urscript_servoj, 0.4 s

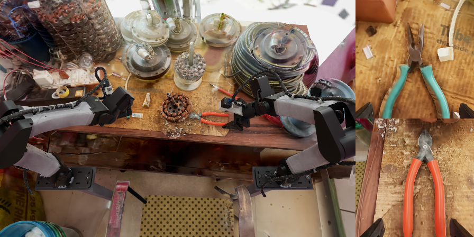R joints 20 88 36 -16 -40 -57, 227 -203 41, 4 70 -71, 100 -9 -4, 70. L joints -47 90 45 -27 -30 -55, 270 236 52, 55 14 -82, 24 -97 0, 92. Camera -149 -19 909, 40 0 -92, 0 -100 -1
servoj([0.3462, 1.5427, 0.6216, -0.2841, -0.7036, -0.9875]) # right
rq_move(63) # right
servoj([-0.8137, 1.5667, 0.7867, -0.4682, -0.5228, -0.9675]) # left
rq_move(3) # left

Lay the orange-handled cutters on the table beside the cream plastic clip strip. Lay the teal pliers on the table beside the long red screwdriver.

servoj([0.3857, 1.6059, 0.5905, -0.1203, -0.6626, -0.9124]) # right
servoj([-0.7645, 1.6539, 0.7567, -0.3394, -0.5034, -0.9120]) # left
rq_move(2) # left
